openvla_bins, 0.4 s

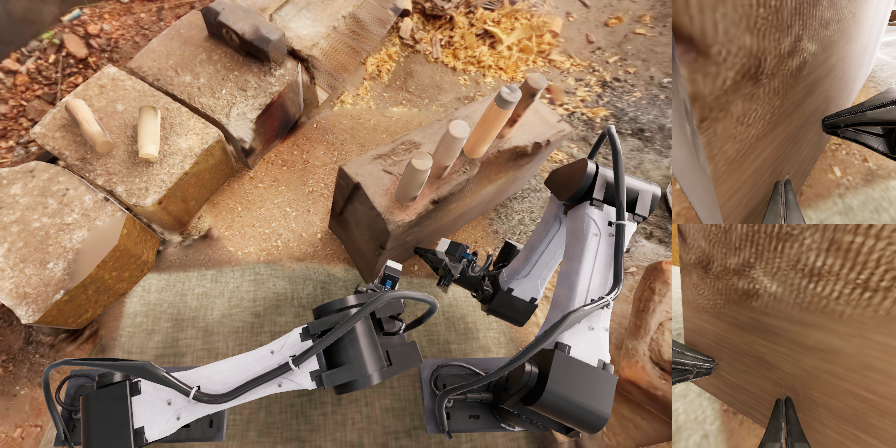R 182 61 772, -82 -42 39, 53 -82 23, 0. L 111 98 758, 35 -73 59, 93 35 -13, 0. Camera 784, 1 -37 -93

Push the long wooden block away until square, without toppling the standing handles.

122 118 119 143 117 116 0 124 123 127 130 128 126 0
